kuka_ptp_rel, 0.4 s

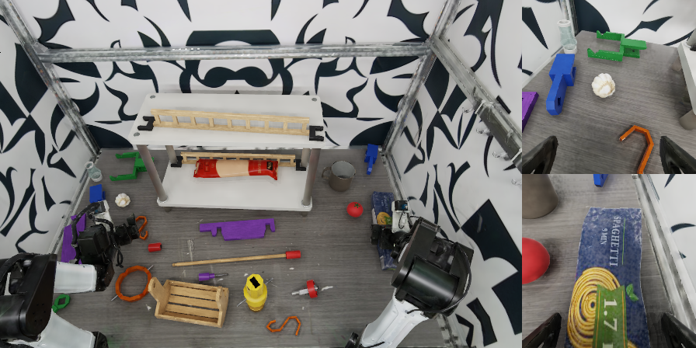R joints -35 105 40 23 -24 -20, 376 -482 23, 79 -5 -62, -6 -100 0, 93. L joints 4 90 20 47 -6 -7, 379 357 76, 89 20 -40, 24 -97 6, 93. Camera -110 -83 889, 63 0 -77, -1 -100 -1

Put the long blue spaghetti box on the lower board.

R: PTP_REL {A1 -0.03, A2 -0.08, A3 -0.10, A4 0.03, A5 0.08, A6 0.07}
R: GRIP(53.7)
